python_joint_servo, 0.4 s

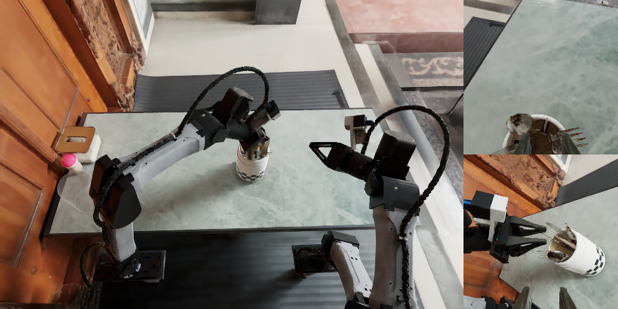R joints -16 43 53 -44 -54 20, 231 -235 307, 69 65 -34, 26 -65 -72, 26. L joints -48 108 100 -34 15 16, 321 -112 241, 29 -71 -65, -94 -34 -4, 28. Camera -132 10 892, 51 -3 -86, -4 -100 1
right.servo_j([-0.272, 0.757, 0.922, -0.772, -0.937, 0.357])
right.gripper.move(0.026)
left.servo_j([-0.841, 1.890, 1.741, -0.589, 0.259, 0.286])
left.gripper.move(0.028)

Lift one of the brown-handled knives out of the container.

left.servo_j([-0.850, 1.918, 1.695, -0.463, 0.252, 0.257])
